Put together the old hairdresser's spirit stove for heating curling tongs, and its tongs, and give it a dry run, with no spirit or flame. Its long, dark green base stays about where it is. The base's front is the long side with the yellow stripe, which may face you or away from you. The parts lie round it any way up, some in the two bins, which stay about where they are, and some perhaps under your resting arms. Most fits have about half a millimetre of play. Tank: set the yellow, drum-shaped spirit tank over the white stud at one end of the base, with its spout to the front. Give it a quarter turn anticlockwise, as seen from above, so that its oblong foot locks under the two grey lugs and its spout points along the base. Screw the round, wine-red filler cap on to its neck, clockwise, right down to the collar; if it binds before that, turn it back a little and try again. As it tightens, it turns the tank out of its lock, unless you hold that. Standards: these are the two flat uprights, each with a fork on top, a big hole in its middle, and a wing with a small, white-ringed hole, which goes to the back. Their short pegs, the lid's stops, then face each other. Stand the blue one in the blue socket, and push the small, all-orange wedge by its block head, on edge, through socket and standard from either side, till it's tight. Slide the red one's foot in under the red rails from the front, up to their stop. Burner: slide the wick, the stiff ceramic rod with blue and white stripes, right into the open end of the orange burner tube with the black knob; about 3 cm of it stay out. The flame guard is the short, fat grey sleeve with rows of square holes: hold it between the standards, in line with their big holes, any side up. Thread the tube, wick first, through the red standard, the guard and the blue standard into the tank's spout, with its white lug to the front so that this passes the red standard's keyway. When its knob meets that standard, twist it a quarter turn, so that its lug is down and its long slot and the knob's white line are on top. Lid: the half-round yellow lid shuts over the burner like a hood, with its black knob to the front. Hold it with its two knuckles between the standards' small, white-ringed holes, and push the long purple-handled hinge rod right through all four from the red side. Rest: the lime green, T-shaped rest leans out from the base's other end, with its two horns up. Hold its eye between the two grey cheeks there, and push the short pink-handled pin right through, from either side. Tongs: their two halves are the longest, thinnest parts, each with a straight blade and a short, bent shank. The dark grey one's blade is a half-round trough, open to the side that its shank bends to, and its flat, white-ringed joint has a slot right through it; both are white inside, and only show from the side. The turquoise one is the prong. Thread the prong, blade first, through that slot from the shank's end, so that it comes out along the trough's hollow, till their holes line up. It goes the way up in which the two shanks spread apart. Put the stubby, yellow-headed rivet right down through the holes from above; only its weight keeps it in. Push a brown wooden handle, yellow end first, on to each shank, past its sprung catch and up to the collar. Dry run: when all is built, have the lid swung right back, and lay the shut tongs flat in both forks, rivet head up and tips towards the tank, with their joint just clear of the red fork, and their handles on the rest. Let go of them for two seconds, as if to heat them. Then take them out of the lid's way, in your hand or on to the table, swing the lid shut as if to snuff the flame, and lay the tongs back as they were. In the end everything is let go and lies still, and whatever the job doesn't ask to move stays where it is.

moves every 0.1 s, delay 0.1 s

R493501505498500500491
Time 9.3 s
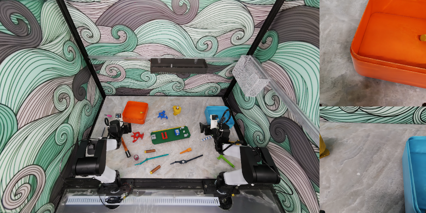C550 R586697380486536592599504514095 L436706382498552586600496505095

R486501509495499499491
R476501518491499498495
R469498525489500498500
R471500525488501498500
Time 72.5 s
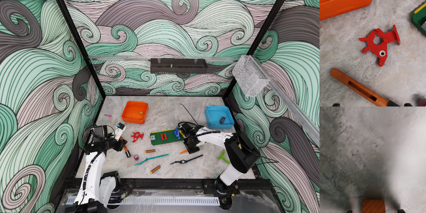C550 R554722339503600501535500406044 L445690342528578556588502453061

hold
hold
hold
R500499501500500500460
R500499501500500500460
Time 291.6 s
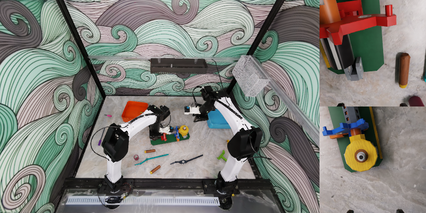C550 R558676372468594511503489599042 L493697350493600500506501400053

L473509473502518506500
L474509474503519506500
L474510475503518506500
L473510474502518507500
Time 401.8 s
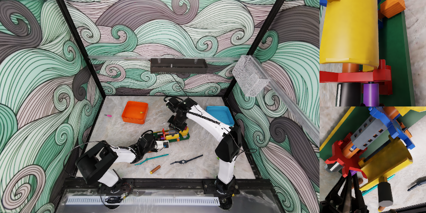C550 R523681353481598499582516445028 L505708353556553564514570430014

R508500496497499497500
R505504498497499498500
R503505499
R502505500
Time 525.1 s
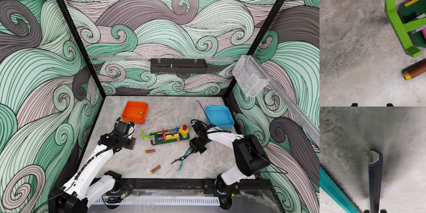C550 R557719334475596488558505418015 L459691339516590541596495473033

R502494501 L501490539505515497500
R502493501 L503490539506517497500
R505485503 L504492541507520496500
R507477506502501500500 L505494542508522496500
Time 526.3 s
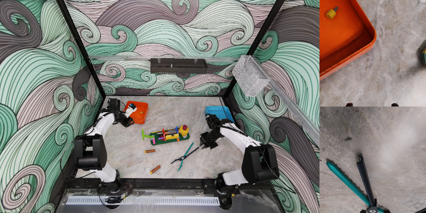C550 R573705337473596492542505409018 L454692379540584537574494433038

R529484501500507499500 L507503526505517495500
R532482502500508499500 L507505528505518495500
R540478504501511499500 L505509536504519494500
R530482503502508499500 L505510522502515495500
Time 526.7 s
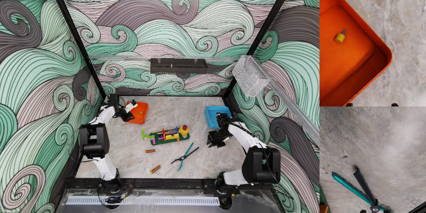C550 R583700338471596495529503404018 L454694391547580536563498422038

R527484501501506498500 L506512517500515495500
R528484500500507498500 L507512518501516494500
R534481503501509498500 L505514529502518493500
R528485503501507498500 L505514517499514494500
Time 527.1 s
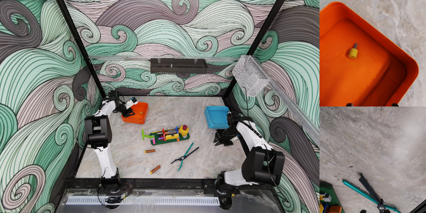C550 R592695339471596499518505402018 L453697403553578533552501414038

R519491500499504499500 L506516511498513494500
R512495499 L508512506498513494500
R511495500498501499500 L508511510499512494500
R511495501499501499500 L507514507497510494500
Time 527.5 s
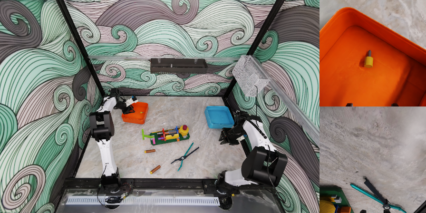C550 R598692339471596502511505401018 L452701412557577529541503409038

R510496501499501499500 L507513501496509494500
R509497501 L507510498495507494500
R507498502 L507508496495506494500
R505499502 L507507495495505494500
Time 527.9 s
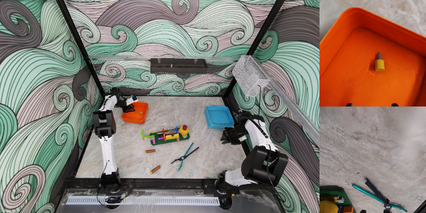C550 R600691339471596502509505401018 L452705416560576526535504406038

R504499501 L507509495495505494500
R504500501 L507510495495505494500
R504499501 L507510496495505494500
R504500501 L507508494495504494500
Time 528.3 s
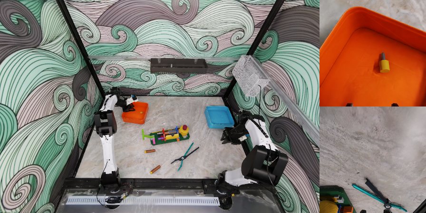C550 R600691340471596502509505401018 L452706418561576524531505405038

R503500501 L508506491495503494500
L508504489495502494500
L508503490495501495500
L508504490495501495500
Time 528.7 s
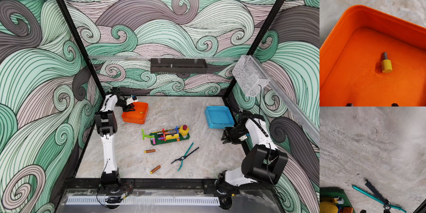C550 R601691340472596501510504401018 L452707419562575523529505405038

L508504490494501495500
L507504490495501495500
L505503493496501496500
L503504495497500498500
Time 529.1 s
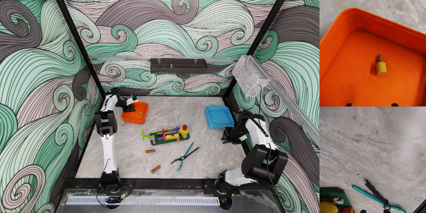C550 R601691340472596501510504401018 L453707417564574521529502404038

L502502498
L501502499
hold
hold
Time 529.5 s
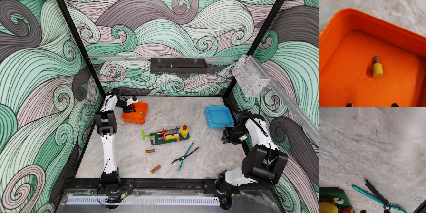C550 R601691340472596501510504401018 L453708417565573520529500404038

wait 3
L500501500500500502500
L499501499499499503500
L504506499499497503500
L508510499499496503500
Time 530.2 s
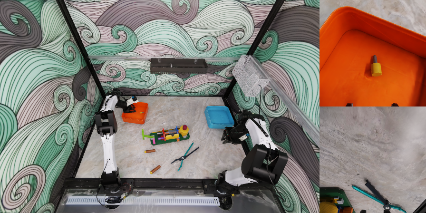C550 R601691340472596501510504401018 L453709416565573519529498404038

L515514501500494504500
L520506508505493505500
L515493514508494505500
L509490518509495505500
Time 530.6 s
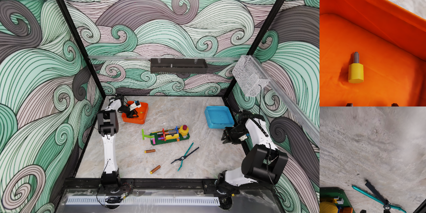C550 R601691340472596501510504401018 L459719412565575515533489406038

L505496518508497504500
L503501514506497504500
L502501510504498504500
L504503509503498504500
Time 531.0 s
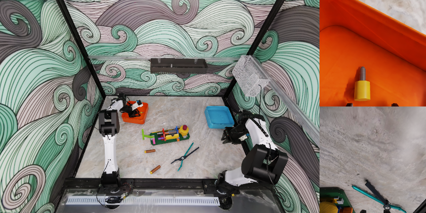C550 R601691340472596501510504401018 L461720415564574519536493407038

L505506507503499504500
L504506506502499504500
L503507505502499504500
L503507504501499505500
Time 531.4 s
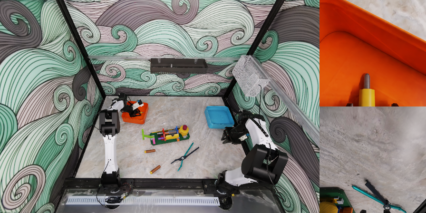C550 R601691340472596501510504401018 L463720416564574521536495407038

L502502505502500503500
L501497505503501502500
L501498505503501502500
L500498505502501502500
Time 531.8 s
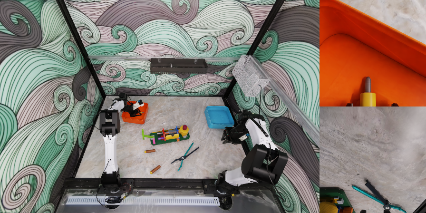C550 R601691340472596501510504401018 L463720416564573522536496407038

L500498505
L500498505502501502500
L500498505503501502500
L500498505503501502500
L500498505503501502500
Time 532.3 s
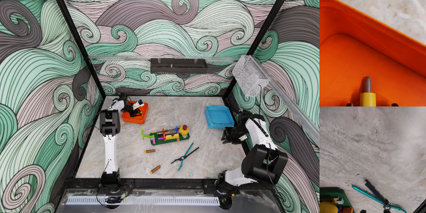C550 R601691340472596501510504401018 L463720417564574521536495407038

L500498504503501502500
L500499503
hold
hold
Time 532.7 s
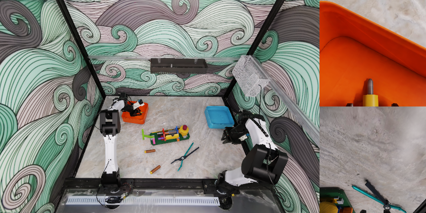C550 R601691340472596501510504401018 L463719417564574522535497407038

hold
hold
hold
hold
